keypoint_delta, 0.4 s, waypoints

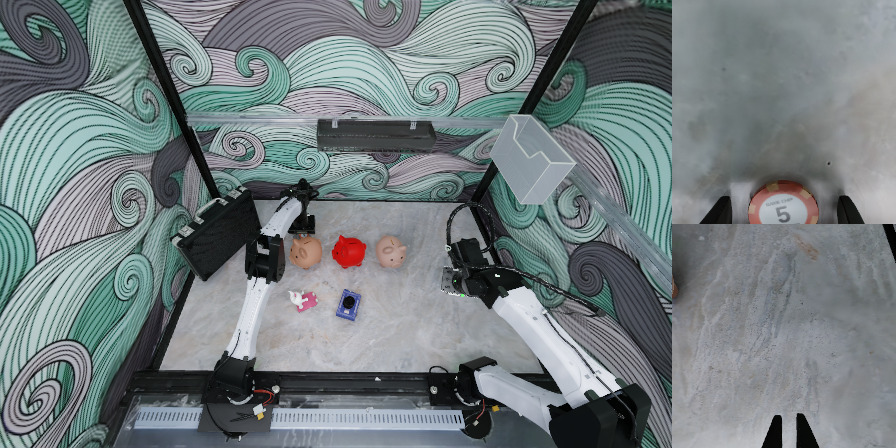R 360 695 393, 22 84 51, 96 -9 -26, 7. L -112 853 696, 0 98 20, 100 0 0, 57. Camera 868, 1 75 66, 100 -2 0

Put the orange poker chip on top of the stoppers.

R500500500505499499496500502 L500502499495501499504500499
